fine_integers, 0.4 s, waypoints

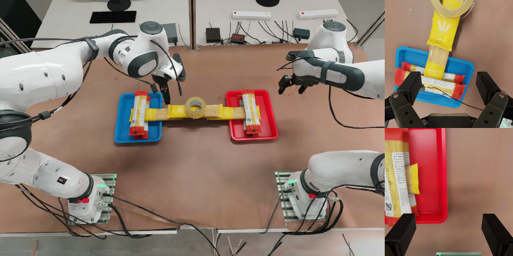R 402 -465 245, 0 0 -100, 0 -100 0, 82. L 377 135 291, 3 2 -100, -97 -25 -3, 82. Camera -184 5 1073, 44 1 -90, -2 -100 -2
40204,-46512,24477,-31403,-38,-54,8240,37697,13460,29119,-24618,19026,-188,8208

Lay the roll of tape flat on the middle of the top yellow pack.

40217,-46525,24484,-31404,-63,-50,8259,37456,13470,29482,-24719,19278,51,8260
